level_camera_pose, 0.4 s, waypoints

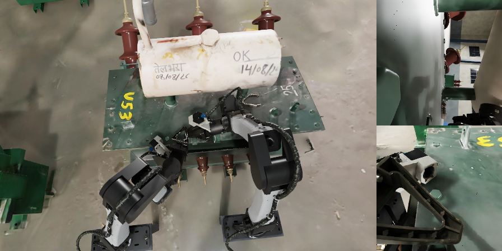R -11 772 287, -93 35 -9, -7 9 99, 17. L -27 786 287, 27 15 95, 4 -99 15, 76. Camera 803, -1 92 38, 100 1 0
R497693322407535491493509599017 L493697322527515595504401515076

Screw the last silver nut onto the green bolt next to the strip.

R497693321407535491493508599000 L494695322528513595502401513076
